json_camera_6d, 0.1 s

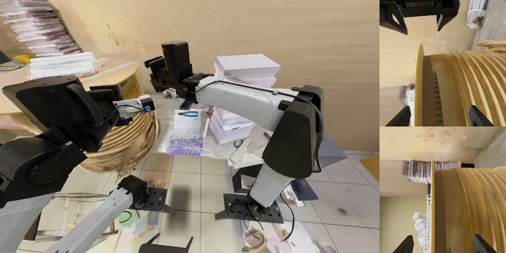R -162 -218 436, -74 -42 53, 12 68 72, 64. L -219 -94 348, -11 -62 78, 5 78 63, 65. Camera 566, -3 -67 -74
{"right": {"position": [-0.162, -0.218, 0.436], "rotation": [0.663, -0.598, 0.450, 0.125, 0.681, 0.722], "gripper": 0.064}, "left": {"position": [-0.219, -0.094, 0.348], "rotation": [0.993, -0.105, 0.053, 0.048, 0.777, 0.628], "gripper": 0.065}}

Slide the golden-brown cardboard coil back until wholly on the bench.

{"right": {"position": [-0.180, -0.233, 0.427], "rotation": [0.668, -0.563, 0.486, 0.022, 0.668, 0.744], "gripper": 0.060}, "left": {"position": [-0.234, -0.109, 0.313], "rotation": [0.988, -0.130, 0.079, 0.029, 0.669, 0.743], "gripper": 0.060}}
